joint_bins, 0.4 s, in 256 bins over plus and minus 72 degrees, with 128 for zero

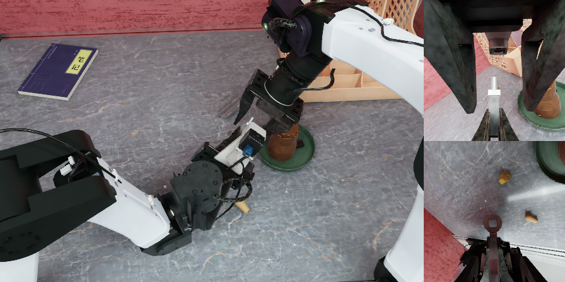R joints 24 103 89 -71 -31 50, 285 -84 164, -13 50 -86, -44 -80 -40, 45. L joints -65 112 40 69 -39 24, 287 -67 141, 89 -45 -4, -42 -80 -43, 10. Camera -117 4 714, 56 -3 -83, -5 -100 0

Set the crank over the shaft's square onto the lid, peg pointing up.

128 128 128 128 128 127 121 128 128 128 128 128 128 0
